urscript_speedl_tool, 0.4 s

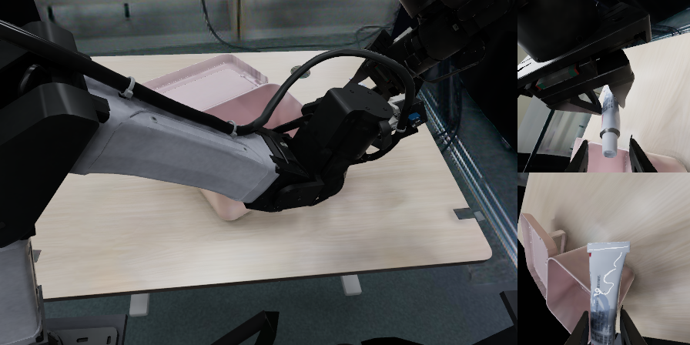R 175 389 475, -46 85 27, 72 53 -44, 26. L 146 377 422, 34 27 90, 44 80 -41, 36. Camera 566, 3 79 61, 100 -4 0

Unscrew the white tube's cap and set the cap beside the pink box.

speedl(in_tool([0.001, 0.001, 0.001, 0.00, 0.00, 0.00]), a=5) # right
rq_move(197) # right
speedl(in_tool([0.000, -0.001, 0.002, 0.01, -0.01, 0.00]), a=5) # left
rq_move(168) # left
